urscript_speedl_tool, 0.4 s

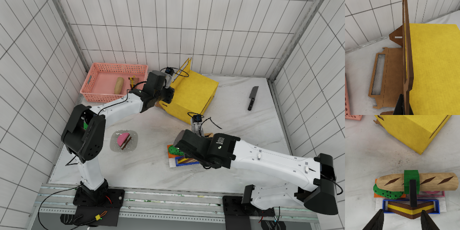R 86 668 326, -10 77 62, 99 4 11, 45. L -7 681 606, 42 57 71, 86 0 -51, 2. Camera 856, 1 83 56, 100 -1 0

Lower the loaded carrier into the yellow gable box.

speedl(in_tool([0.000, -0.001, -0.001, 0.00, 0.00, 0.00]), a=5) # right
rq_move(129) # right
speedl(in_tool([0.000, 0.000, 0.000, 0.00, 0.00, 0.00]), a=5) # left
rq_move(255) # left
